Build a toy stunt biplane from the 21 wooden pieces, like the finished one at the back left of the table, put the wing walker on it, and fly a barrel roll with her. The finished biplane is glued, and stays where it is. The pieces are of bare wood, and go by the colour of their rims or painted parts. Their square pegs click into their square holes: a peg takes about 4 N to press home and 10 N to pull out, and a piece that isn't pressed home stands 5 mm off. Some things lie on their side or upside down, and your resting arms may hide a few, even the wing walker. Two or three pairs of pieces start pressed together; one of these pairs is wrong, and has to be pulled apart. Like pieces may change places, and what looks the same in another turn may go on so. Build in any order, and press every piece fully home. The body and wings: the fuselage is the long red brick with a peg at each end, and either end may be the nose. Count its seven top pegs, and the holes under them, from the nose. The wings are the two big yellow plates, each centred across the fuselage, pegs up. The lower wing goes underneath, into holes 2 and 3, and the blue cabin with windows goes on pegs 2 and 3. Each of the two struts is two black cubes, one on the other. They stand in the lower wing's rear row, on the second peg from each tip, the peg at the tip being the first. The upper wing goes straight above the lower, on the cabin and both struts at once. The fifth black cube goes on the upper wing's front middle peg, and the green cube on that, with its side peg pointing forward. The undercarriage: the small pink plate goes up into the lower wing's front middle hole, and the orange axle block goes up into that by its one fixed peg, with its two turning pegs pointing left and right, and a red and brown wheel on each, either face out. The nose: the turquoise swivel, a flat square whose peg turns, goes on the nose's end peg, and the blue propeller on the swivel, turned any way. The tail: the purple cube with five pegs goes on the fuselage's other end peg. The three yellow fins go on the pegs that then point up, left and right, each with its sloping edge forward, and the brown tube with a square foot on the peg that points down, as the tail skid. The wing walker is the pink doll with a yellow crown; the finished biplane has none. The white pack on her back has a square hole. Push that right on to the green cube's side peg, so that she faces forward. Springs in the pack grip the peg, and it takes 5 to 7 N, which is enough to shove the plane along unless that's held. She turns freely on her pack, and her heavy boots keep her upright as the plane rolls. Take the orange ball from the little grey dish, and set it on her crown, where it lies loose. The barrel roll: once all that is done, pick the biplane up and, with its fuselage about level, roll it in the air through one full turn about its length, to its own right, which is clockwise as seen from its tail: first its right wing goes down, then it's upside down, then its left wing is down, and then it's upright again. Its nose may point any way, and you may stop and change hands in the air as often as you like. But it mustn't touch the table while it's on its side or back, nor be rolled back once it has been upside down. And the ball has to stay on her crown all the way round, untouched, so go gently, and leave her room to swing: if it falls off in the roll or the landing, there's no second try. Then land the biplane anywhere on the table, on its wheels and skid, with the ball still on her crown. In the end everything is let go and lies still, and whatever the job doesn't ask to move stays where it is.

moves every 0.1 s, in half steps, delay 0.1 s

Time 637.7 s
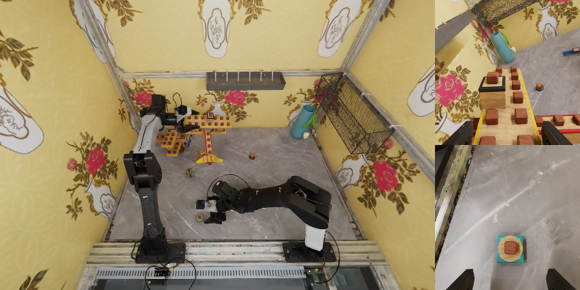C550 R482710326430570492488500599063 L477642413596522517506544410062

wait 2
R489508499
R480514501
R470524498
R460520501
R460502504503502508500
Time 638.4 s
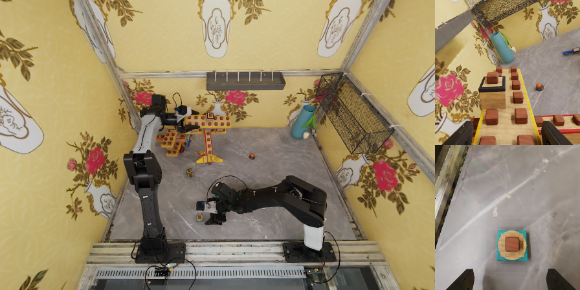C550 R482715326432573490488502599063 L477642413596522517506544410062

R458496502505502509500
R458494505505502509500
R459498507505502506500
R464500506505502506500
